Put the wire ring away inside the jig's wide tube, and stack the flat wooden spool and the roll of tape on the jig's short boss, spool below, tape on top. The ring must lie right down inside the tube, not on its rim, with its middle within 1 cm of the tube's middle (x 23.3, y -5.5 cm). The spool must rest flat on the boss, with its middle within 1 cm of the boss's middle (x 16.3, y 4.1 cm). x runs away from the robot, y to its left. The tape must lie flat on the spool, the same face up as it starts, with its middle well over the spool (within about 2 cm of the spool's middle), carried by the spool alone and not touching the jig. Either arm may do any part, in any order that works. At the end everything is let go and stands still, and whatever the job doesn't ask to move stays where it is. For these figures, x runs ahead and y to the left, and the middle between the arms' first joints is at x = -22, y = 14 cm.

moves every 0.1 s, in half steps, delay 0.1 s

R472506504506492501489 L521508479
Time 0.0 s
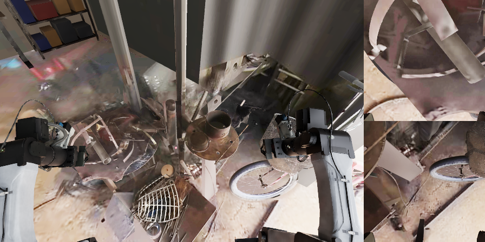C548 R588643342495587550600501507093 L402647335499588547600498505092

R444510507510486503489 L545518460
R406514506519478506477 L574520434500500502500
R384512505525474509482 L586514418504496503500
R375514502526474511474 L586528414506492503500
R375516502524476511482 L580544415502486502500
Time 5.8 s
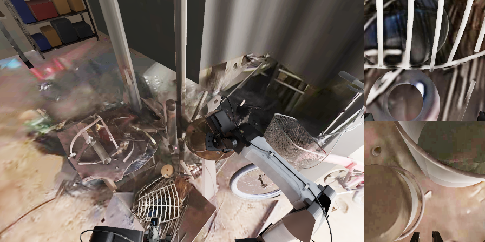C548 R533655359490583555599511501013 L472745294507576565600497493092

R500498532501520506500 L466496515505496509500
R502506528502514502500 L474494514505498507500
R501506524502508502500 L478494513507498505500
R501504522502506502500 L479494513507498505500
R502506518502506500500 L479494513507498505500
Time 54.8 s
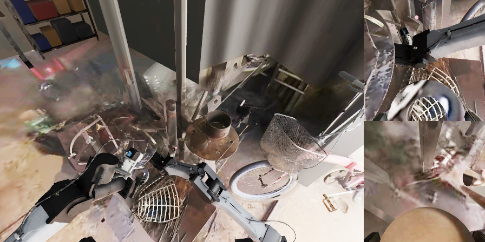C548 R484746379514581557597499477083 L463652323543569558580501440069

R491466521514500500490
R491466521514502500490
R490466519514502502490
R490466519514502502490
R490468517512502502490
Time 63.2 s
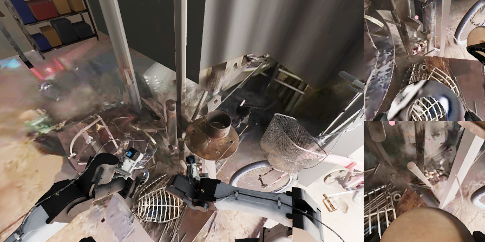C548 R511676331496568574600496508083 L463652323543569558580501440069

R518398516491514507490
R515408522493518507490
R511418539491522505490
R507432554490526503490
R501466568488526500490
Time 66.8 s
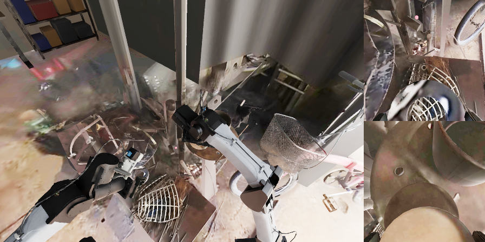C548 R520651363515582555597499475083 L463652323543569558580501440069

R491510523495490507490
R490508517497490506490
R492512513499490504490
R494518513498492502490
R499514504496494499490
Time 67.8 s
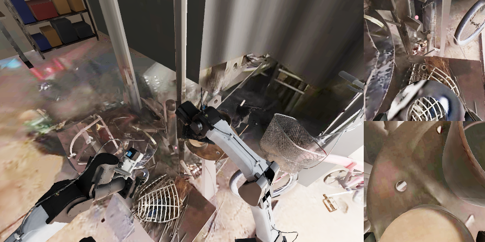C548 R520656369511585552598501478091 L463652323543569558580501440069

hold
hold
hold
hold
R499478496506502501500
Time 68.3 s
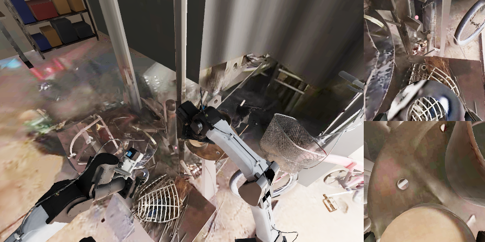C548 R520656369510585551598501480091 L463652323543569558580501440069

R499460490512502500500
R503444477518498498500
R508430469522494499500
R517424445524484497500 L517492510500502500490
R527426432524476497500 L537486521500506500490
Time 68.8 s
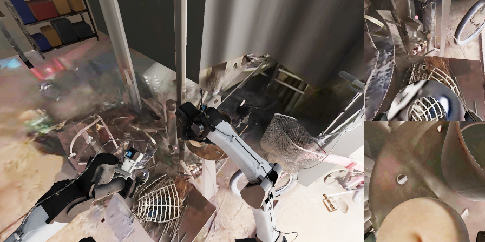C548 R520653366510583554598500482091 L463652323543570558580501440069

R530442436519476493500 L542478527502506498490
R533456445517476494500 L557466531504508497490
R532470453513474492500 L567460534504510497490
R536476453511472492500 L576454540505512495490
R538474453511468494500 L578460544503512496490
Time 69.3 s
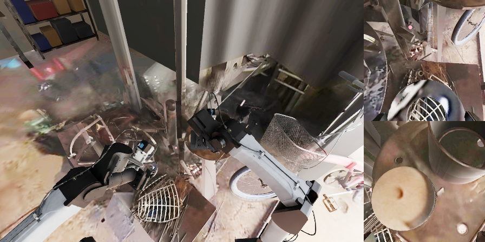C548 R527645354501577563600500498091 L472650330544571555578501437069

R540474454510464499500 L578464544503512496490
R539478457506464499500 L576466540503512496490
R543484458506462499500 L578470538504512497490
R545488456504460499500 L582472540502512498490
R537490461504464497500 L571478531502510498490
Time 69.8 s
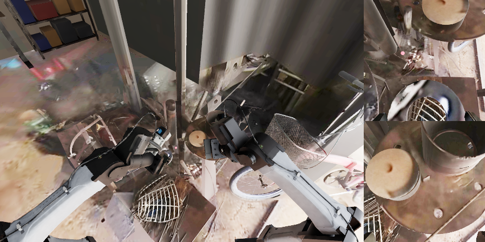C548 R537641346488574567598500518091 L486646341546571554575501434069

R528488464504464499500 L567486534500508498490
R520492469504466499500 L569486533500508498490
R518494471502470500500 L567484532500508498490
R509492477502474502500 L560492524500508500490
R502494484502480502500 L551490520500508498490
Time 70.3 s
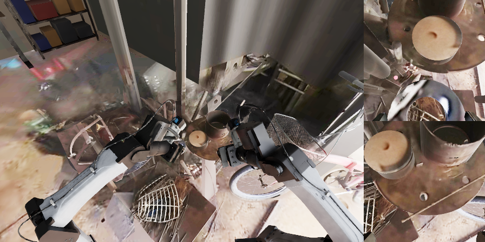C548 R546639340477572566594498534091 L498645350547571552574501432069

R496498486500484502500 L546488514500506498490
R497498490500488502500 L540490511500506498490
R499496492500492502500 L537492507500506498490
R499496492500494502500 L531494502500506498490
R497496492 L528494500500506498490
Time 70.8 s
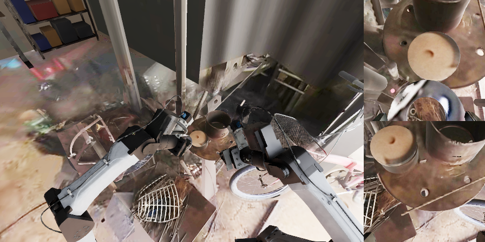C548 R547639338473572564591498541091 L504644355548571552573501432069

R497498494 L528494500500506498490
R497498494 L531494502500506498490
R497498494 L533498502500506500490
R499498496 L528498498500506500490
L522498495500506500490
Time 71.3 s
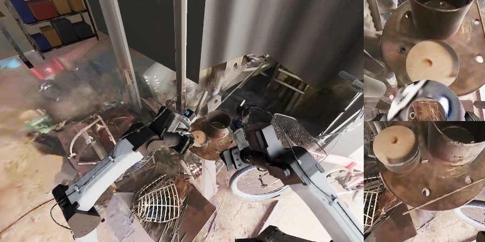C548 R546639338472572564591498542091 L507644357548571552573501431069

L517498494
L515496492
L515496492
L515498492
L513498494
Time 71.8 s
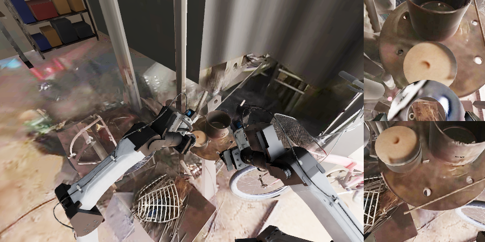C548 R546639337471572564591499543091 L508644357548571551572501431069

L508500497
L504502497
hold
hold
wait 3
L514508514498500500490
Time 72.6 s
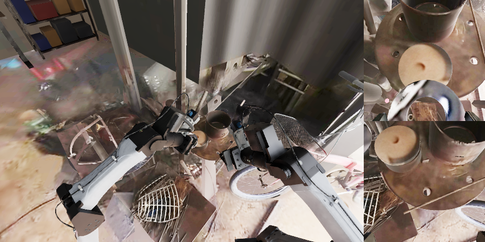C548 R546639337471572563591499542091 L510644356549571551571501430069

L530518530496500503490
L542530545495500505490
L547538552493500507490
L540532545495500505490
L533522540498500502490
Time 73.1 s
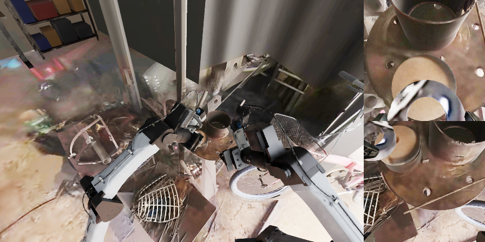C548 R546639337471572563591499542091 L517649362547575547571501429069

L518514526
L513510521
L504514514
L502516512500498500490
L495518505
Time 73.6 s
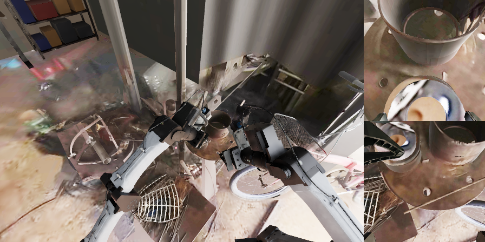C548 R546639337471572563591499542091 L522653367547574547570501429069

L490512499
L490512499496498503516
L490512499496498503516
L490510499496498503511
L490492499
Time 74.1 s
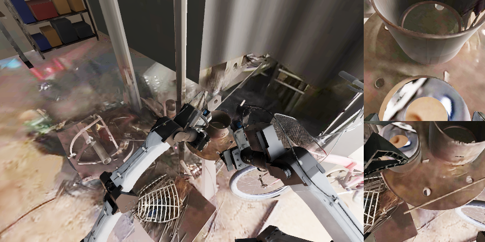C548 R546639337471572563591499542091 L522656367546576546570501429083

L490486501
L492486499
L494488499
L496488499
L493474495504500497500
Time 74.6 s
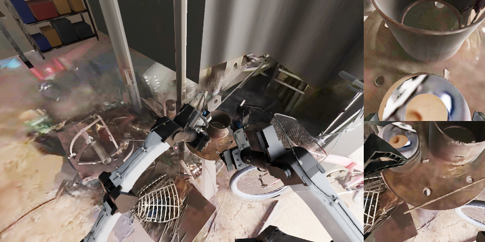C548 R546639337471572563591499542091 L521655367546576546570501429083

L489460489505500495500
L472450471507500493500
L456446455509500491500
L442452443509498491500
L442466443507498493500
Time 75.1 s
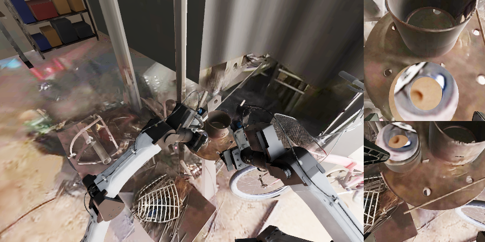C548 R546639337471572563591499542091 L517647362549571549570501429083

L454488454503498496500
L465504466502498498500
L472510473
L477510479500498500500
L482504484
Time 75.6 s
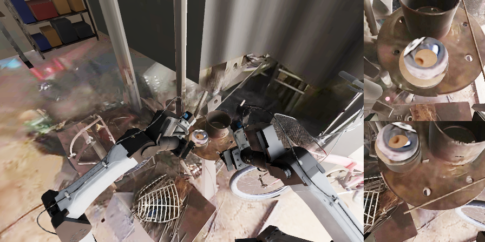C548 R546639337471572563591499542091 L507641352553567553570501429083

L484502486
L491504493
L493508495500498500500
L493510495
L491510493
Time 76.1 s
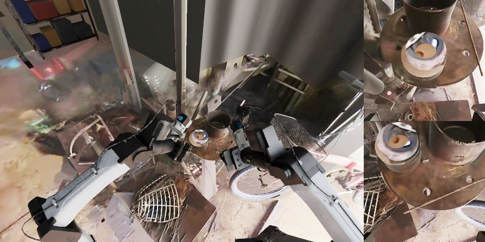C548 R546639337471572563591499542091 L504640349554565554570501429083

L491504493500498500500
L493506495
L498508500
L503510504
L505514505
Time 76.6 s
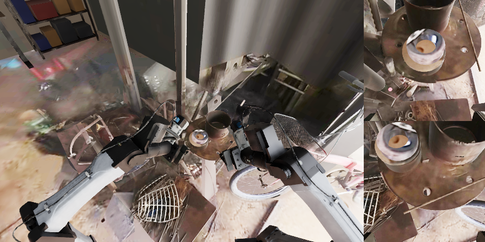C548 R546639337471572563591499542091 L502639347554564554570501429083

L505514505
L505514505
L505514505
L505512505
L505512505
L504512503
L504512503
L504510503
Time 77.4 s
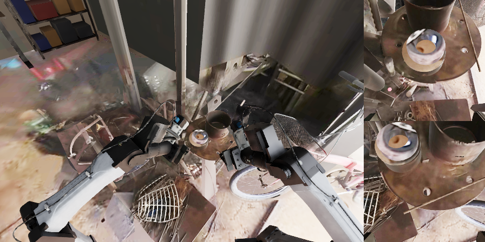C548 R546639337471572563591499542091 L502639347554564554571500429083

L502508502
L502504500
hold
hold
hold
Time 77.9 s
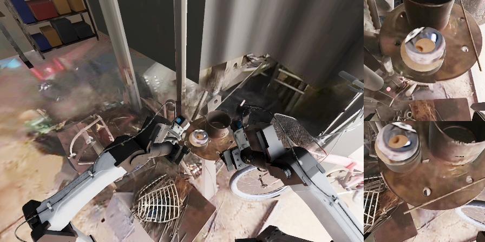C548 R546639337471572563591499542091 L502640348554565554570500429083

hold
hold
hold
hold
hold
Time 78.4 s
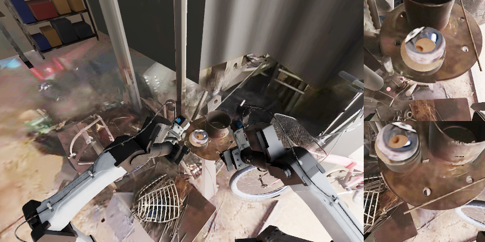C548 R546639337471572563591499542091 L502640348554565554570500429083

hold
hold
hold
hold
hold
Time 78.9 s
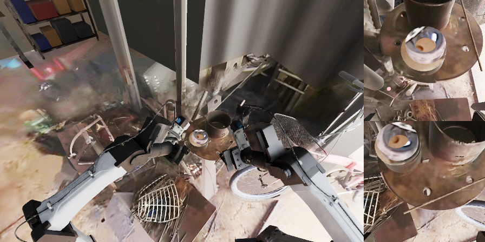C548 R546639337471572563591499542091 L502641348554565554571500429083

done
